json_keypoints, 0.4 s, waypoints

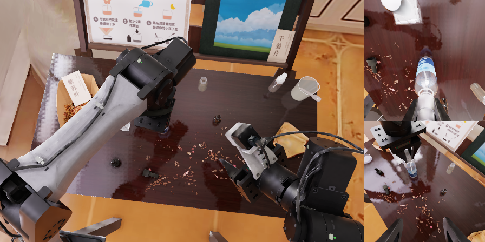R 267 -147 207, 47 57 -67, 77 -64 -2, 55. L 343 24 120, -1 -2 -100, 99 -12 -1, 20. Camera 179 -53 760, 24 3 -97, 14 -99 0
{"right": {"points": [211.3, -215.9, 287.8, 238.4, -123.0, 207.5, 296.1, -171.5, 206.3]}, "left": {"points": [344.5, 25.9, 239.5, 363.3, 21.5, 119.3, 323.2, 26.2, 119.7]}}

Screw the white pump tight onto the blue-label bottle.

{"right": {"points": [211.4, -216.0, 287.8, 238.1, -122.7, 207.5, 296.3, -171.7, 206.1]}, "left": {"points": [345.5, 25.3, 225.5, 358.9, 23.5, 104.9, 323.4, 27.6, 106.2]}}
